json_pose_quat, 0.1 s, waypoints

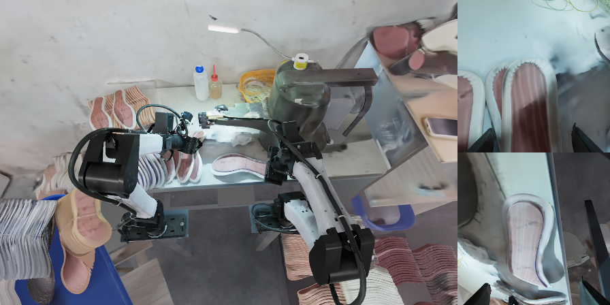R 156 -178 100, 29 20 -94, -94 25 -23, 75. L 320 95 39, 43 -49 -75, -53 -82 23, 64. Camera -187 -16 838, 49 -3 -87, -7 -100 0
{"right": {"position": [0.156, -0.178, 0.100], "rotation": [0.178, -0.613, 0.770, -0.011], "gripper": 0.075}, "left": {"position": [0.320, 0.095, 0.039], "rotation": [0.200, 0.909, -0.226, 0.289], "gripper": 0.064}}

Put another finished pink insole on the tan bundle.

{"right": {"position": [0.157, -0.177, 0.100], "rotation": [0.175, -0.615, 0.769, -0.010], "gripper": 0.076}, "left": {"position": [0.314, 0.096, 0.032], "rotation": [0.201, 0.914, -0.217, 0.277], "gripper": 0.040}}
